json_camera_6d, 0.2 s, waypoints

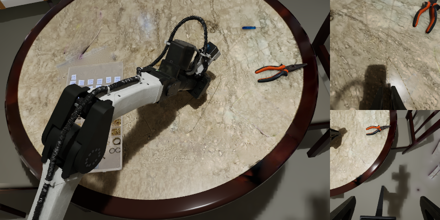R 378 -27 441, 10 1 100, 99 -3 -10, 94. L 125 -94 847, 63 -10 77, 64 63 -44, 12. Camera 727, -9 -50 -86
{"right": {"position": [0.378, -0.027, 0.441], "rotation": [-0.028, -0.999, 0.016, 0.995, -0.029, -0.097], "gripper": 0.094}, "left": {"position": [0.125, -0.094, 0.847], "rotation": [0.443, -0.767, -0.465, 0.635, 0.634, -0.441], "gripper": 0.012}}

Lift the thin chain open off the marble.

{"right": {"position": [0.378, -0.027, 0.441], "rotation": [-0.028, -0.999, 0.016, 0.995, -0.029, -0.097], "gripper": 0.094}, "left": {"position": [0.131, -0.096, 0.849], "rotation": [0.437, -0.770, -0.465, 0.639, 0.629, -0.442], "gripper": 0.012}}
